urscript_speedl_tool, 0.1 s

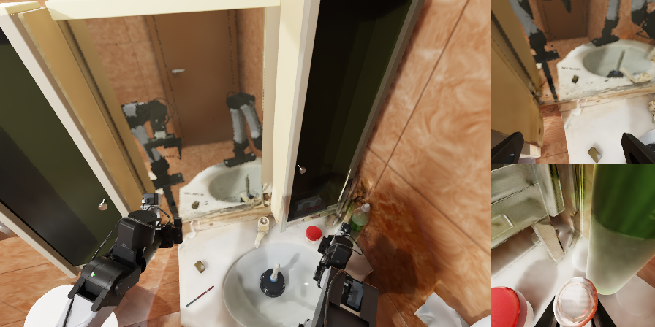R 342 821 402, 43 48 76, 86 3 -50, 26. L -246 578 342, -3 54 84, 100 1 3, 92. Camera 895, -1 71 71, 100 1 0

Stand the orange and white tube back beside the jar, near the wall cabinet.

speedl(in_tool([0.005, 0.000, -0.003, 0.00, 0.03, -0.01]), a=5) # right
rq_move(202) # right
speedl(in_tool([0.000, 0.000, 0.000, 0.00, 0.00, 0.00]), a=5) # left
rq_move(0) # left
